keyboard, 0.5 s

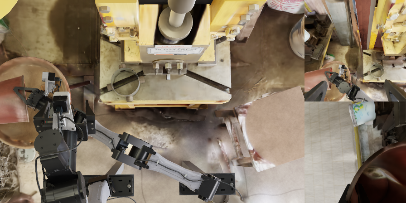R -452 1254 137, -87 -14 47, -22 97 -11, 12. L -199 895 59, -9 57 81, 99 9 4, 92. Camera 1365, 2 100 8, 100 -2 0

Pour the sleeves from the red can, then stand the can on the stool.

R> d8 r13 w6 k4 e4 l11 x12
